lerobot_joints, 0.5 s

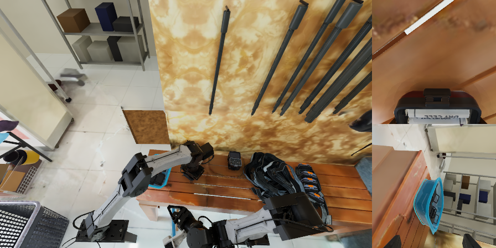R joints 100 72 12 33 43 -71, 63 -4 101, 56 76 -34, 20 28 94, 62. L joints -57 140 120 -70 0 -19, 258 -88 23, 1 1 -100, -61 -79 -1, 62. Camera -77 -63 846, 64 1 -77, 1 -100 0
{"right_j1.pos": 100.1, "right_j2.pos": 72.4, "right_j3.pos": 12.1, "right_j4.pos": 32.7, "right_j5.pos": 43.1, "right_j6.pos": -71.1, "right_grip.pos": 65, "left_j1.pos": -57.2, "left_j2.pos": 140.4, "left_j3.pos": 120.1, "left_j4.pos": -69.9, "left_j5.pos": -0.3, "left_j6.pos": -19.5, "left_grip.pos": 65}

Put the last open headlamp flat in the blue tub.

{"right_j1.pos": 100.1, "right_j2.pos": 72.4, "right_j3.pos": 12.1, "right_j4.pos": 32.7, "right_j5.pos": 43.1, "right_j6.pos": -71.1, "right_grip.pos": 66, "left_j1.pos": -54.7, "left_j2.pos": 130.4, "left_j3.pos": 115.3, "left_j4.pos": -75.3, "left_j5.pos": 4.6, "left_j6.pos": -39.4, "left_grip.pos": 60}
